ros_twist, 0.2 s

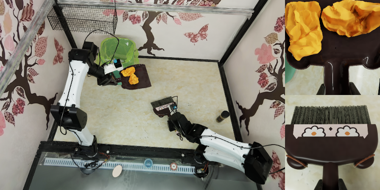R 202 -141 80, 66 27 -70, 39 -92 0, 21. L 304 185 292, 11 -60 -79, -96 -26 6, 29. Camera -177 28 983, 51 1 -86, 5 -100 2

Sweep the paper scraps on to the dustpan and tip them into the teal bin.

right_twist: {linear: {x: 0.003, y: 0.001, z: 0.004}, angular: {x: -0.01, y: 0.01, z: 0.01}}
right_gripper: {position: 0.000}
left_twist: {linear: {x: 0.003, y: 0.004, z: 0.000}, angular: {x: 0.00, y: 0.00, z: 0.00}}
left_gripper: {position: 0.000}
